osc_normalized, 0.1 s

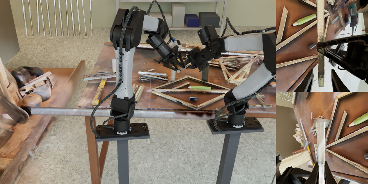R 269 -85 158, 63 42 -65, -45 -49 -75, 11. L 239 -44 164, -18 -67 -72, -52 -56 64, 36. Camera -933 259 710, 87 -8 -49, -10 -100 0

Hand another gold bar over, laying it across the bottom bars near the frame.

[-0.037, -0.015, -0.033, -0.024, 0.017, 0.056, 1.00, 0.009, 0.082, 0.027, 0.027, -0.017, -0.012, 0.22]
